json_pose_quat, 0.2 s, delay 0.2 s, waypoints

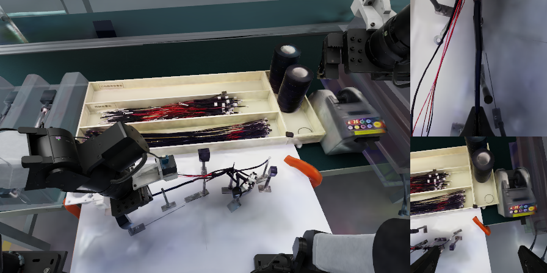R 275 -359 318, 49 -1 -87, -3 -100 0, 95. L 143 26 72, 11 -36 -93, -95 -33 1, 4. Camera -69 -106 596, 59 0 -81, 0 -100 0
{"right": {"position": [0.275, -0.359, 0.318], "rotation": [0.004, 0.967, -0.014, 0.254], "gripper": 0.095}, "left": {"position": [0.143, 0.026, 0.072], "rotation": [0.116, 0.800, -0.569, 0.151], "gripper": 0.004}}

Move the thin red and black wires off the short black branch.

{"left": {"position": [0.145, 0.027, 0.072], "rotation": [0.115, 0.799, -0.570, 0.153], "gripper": 0.019}}
